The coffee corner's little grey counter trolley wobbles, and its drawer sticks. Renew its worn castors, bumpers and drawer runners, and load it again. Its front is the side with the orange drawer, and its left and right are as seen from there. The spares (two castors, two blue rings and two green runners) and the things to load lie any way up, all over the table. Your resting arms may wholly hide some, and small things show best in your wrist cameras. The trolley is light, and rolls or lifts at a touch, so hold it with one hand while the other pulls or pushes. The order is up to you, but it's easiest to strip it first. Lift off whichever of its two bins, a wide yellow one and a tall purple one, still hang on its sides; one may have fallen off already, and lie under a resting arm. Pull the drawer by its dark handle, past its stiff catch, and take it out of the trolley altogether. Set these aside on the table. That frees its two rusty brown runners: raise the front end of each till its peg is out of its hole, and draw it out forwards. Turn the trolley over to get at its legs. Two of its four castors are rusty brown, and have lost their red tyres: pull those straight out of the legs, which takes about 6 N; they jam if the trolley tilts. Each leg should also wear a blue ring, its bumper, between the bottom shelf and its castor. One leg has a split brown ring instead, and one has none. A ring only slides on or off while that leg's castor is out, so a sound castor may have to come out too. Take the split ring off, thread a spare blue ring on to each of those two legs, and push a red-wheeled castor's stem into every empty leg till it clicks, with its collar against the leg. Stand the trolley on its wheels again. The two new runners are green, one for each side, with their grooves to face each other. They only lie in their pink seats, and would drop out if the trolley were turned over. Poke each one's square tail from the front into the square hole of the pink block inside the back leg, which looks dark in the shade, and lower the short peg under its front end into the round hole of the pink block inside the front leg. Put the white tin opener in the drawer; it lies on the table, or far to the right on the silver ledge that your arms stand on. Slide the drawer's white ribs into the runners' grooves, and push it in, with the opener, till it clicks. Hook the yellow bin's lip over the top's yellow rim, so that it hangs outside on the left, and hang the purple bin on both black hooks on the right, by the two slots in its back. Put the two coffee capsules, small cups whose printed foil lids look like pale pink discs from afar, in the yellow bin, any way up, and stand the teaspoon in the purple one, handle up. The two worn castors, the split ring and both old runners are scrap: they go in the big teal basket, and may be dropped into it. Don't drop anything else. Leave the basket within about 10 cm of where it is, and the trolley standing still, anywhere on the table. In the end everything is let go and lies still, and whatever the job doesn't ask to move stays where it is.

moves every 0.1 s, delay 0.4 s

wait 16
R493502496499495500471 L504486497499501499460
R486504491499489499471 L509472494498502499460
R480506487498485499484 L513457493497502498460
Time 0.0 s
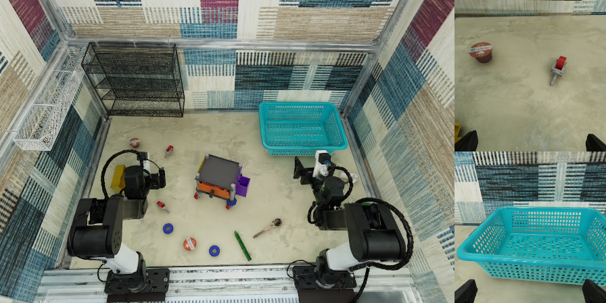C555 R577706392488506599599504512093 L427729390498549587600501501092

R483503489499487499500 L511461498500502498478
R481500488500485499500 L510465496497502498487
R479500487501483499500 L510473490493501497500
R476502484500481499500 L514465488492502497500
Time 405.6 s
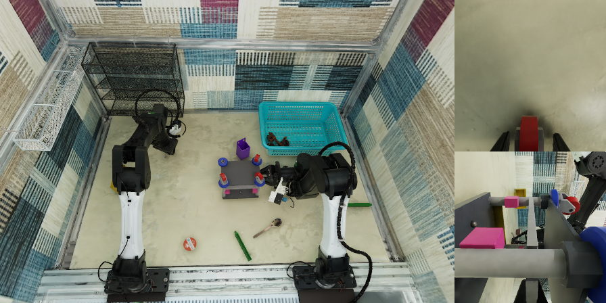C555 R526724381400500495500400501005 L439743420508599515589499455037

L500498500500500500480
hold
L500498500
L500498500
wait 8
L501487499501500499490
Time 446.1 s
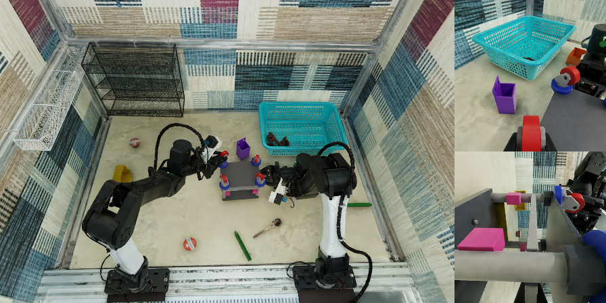C555 R526724381400500494500400501005 L499705390581531550554496416019

L498516506
L498517507
L497516507
L497515507
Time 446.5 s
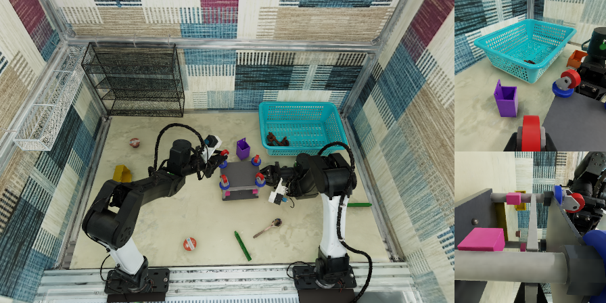C555 R526724381400500494500400501005 L500704390581530551554497416019

L498513506
L499514505
L499515504
L499515503497500501490
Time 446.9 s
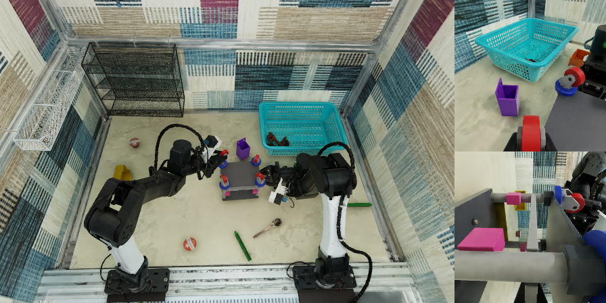C555 R526724381400500494500400501005 L499705391580530551554497416019

L499515503497500501490
L499515503497500502490
L499515503497500502490
L499515503497500502490
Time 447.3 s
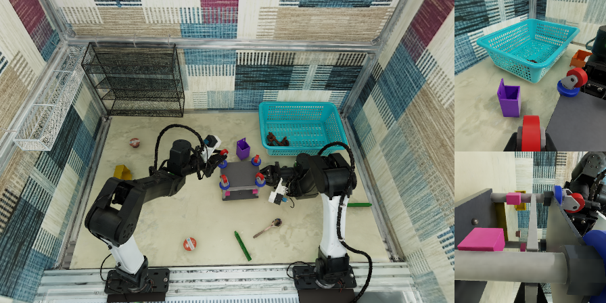C555 R526724381400500494500400501005 L499705392580529552555498416019

L499515502496500502490
L499514500496501502490
L499513498496500502490
L499513497496500502490
L498513497496500502490
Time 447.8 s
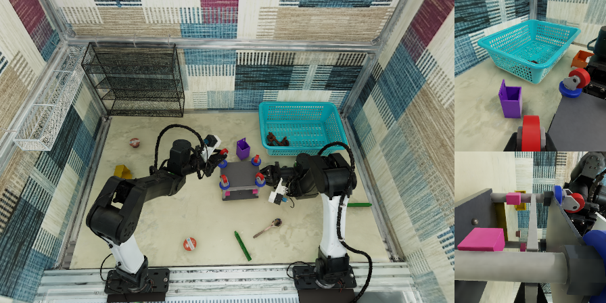C555 R526724381400500494500400501005 L499706393581528552555498416019

L498513497496500502490
L499512497496500502490
L499512497496500502490
L499510496496500502490
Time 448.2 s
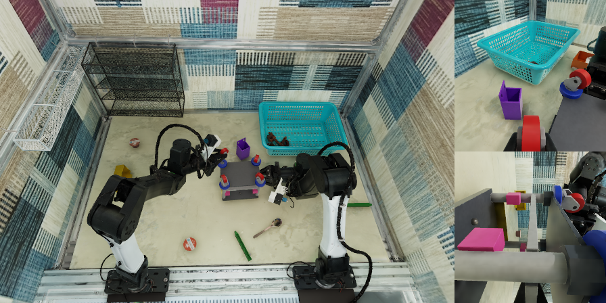C555 R525724381400500494500400501005 L499706394581528552554498416019

L499509496496500501490
L499508496496500501490
L499508496497500501490
L499508496497500501490
L499508497497500501490
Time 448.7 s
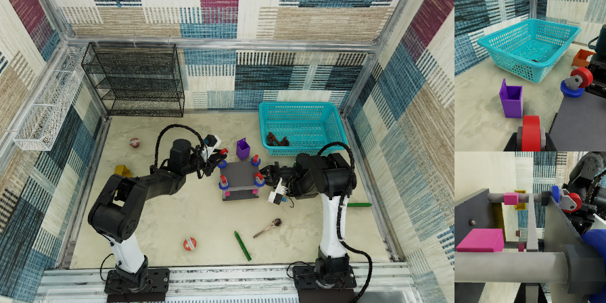C555 R525724381400500494500400501005 L499707394581529552554498416019

L499508497497500501490
L499508497497500501490
L499508497497500501490
L499508497497500501490
L499508497497500501490
L499504497497500501490
L499500498497500501490
L499496498497500501490
L499491499
L500489496
L501486494
L500486492
L499486491
L500486491
L501487491
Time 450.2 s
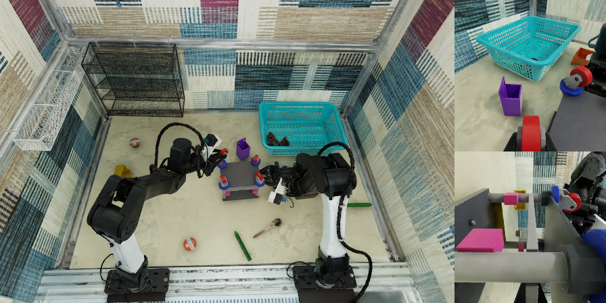C555 R525724381400500494500400501005 L499707393580532551554496416019

L503489493502502498490
L504490494503502498490
L504492494503502498490
L504492494503502498490
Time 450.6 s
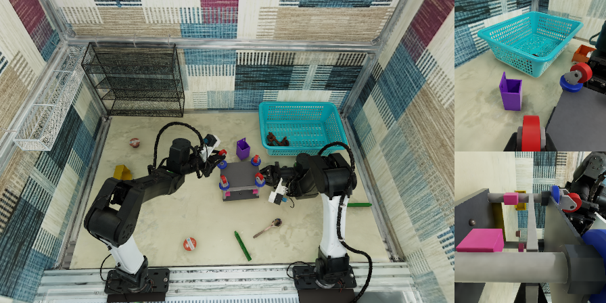C555 R526724381400500494500400501005 L497707392579534551556496417019

L504491494502502498490
L504492494502502498490
L504492495502502498490
L504492495502502498490
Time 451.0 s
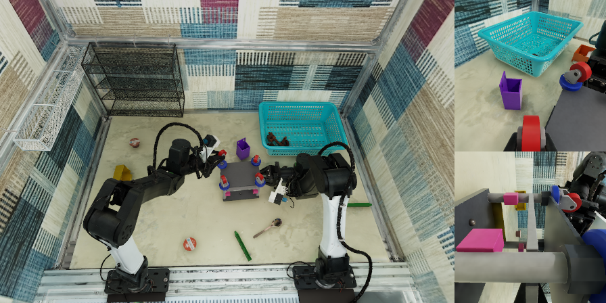C555 R526724381400500494500400501005 L497707392579533552556496417019

L504492495
L505492496
L505492497
L504492498
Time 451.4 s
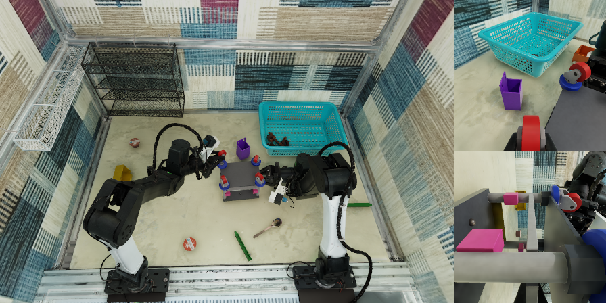C555 R526724381400500494500400501005 L497707391579533552556496417019

L504492499
L504492499
L504493499
L504493499
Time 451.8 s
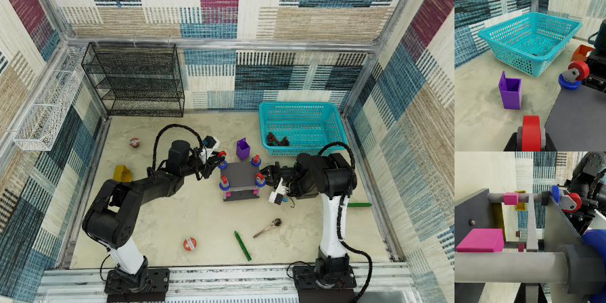C555 R526724381400500493500400501005 L497706391579533552556496417019

L504493499
L504493499
L503493499
L503493499
L503493499
L503493499
L503493499
L503494500
L502494500
L491495511503496500490
L484495519504492501490
L486495518504492501490
L491495514504494501490
L496495510504496501490
L498494507504497501490
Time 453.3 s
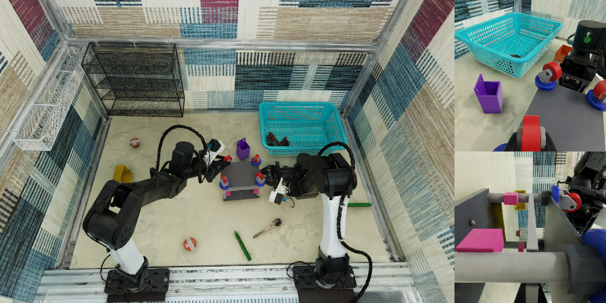C555 R526724381400500494500400502005 L501706387584532545549492413019

L499494506503498500490
L500494504503499500490
L501495502
L501497501
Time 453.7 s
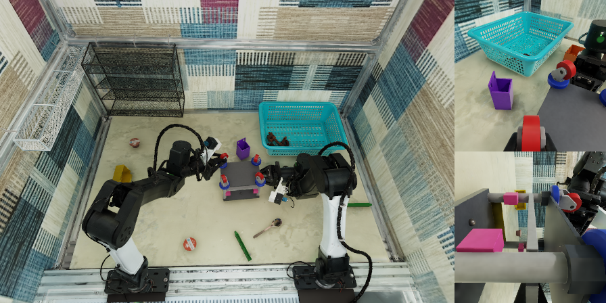C555 R526724381400500494500400502005 L499706389581533549553494416019

hold
hold
hold
hold
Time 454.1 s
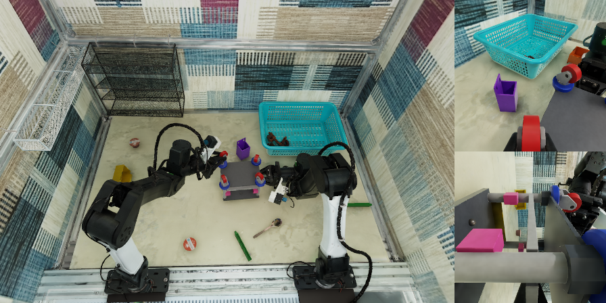C555 R526724381400500494500400501005 L499705390580532550555496416019

L501501499
L501502500
L502502501
L502503501
L502504501
L502506500
L502508500
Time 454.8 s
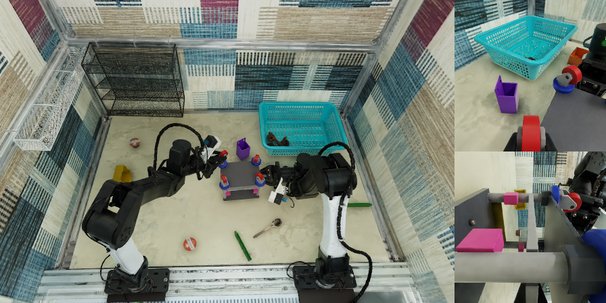C555 R526724381400500494500400501005 L499705390580531551554497416019

L502509500
L501509500
L501509499
L501510499
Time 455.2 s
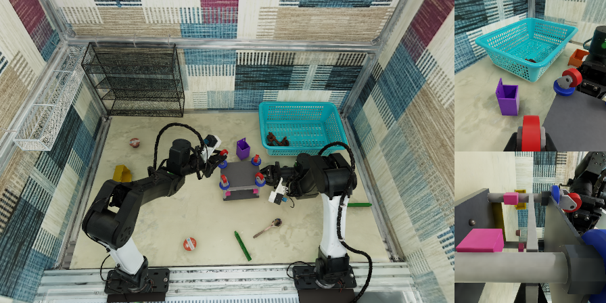C555 R526724381400500494500400501005 L499704391580530551554497416019

L501510499
L501510499
L501509499
L500507499
L500504499
L500503499
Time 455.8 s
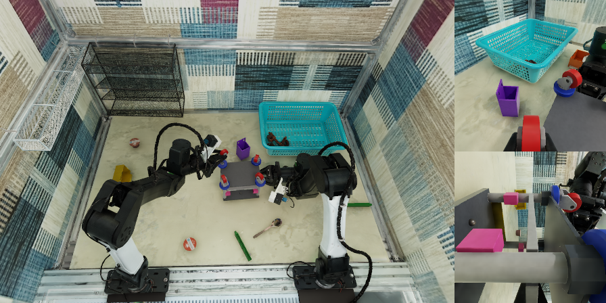C555 R526724381400500494500400501005 L499704391580530551554497416019

L500503499
L500502499
L500502499
hold
